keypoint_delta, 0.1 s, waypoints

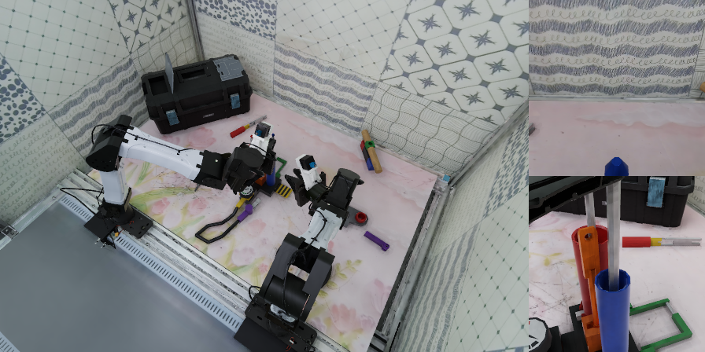R 82 773 505, -60 27 75, 78 3 62, 26. L 19 709 577, 49 19 85, 86 3 -51, 7. Camera 964, 0 84 55, 100 0 0

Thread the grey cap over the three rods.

R499500499498499499505499504 L500547501492504503505502496
